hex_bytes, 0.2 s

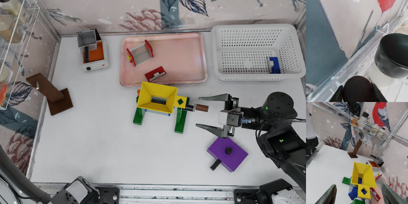R 87 605 229, -98 6 19, 15 -44 89, 70. L -537 493 288, -56 46 69, 78 0 63, 41. Camera 905, -8 91 40, 100 8 0

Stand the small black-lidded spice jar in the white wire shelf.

80080080080080080040C7C17FF81C7FE7F47FEFFF
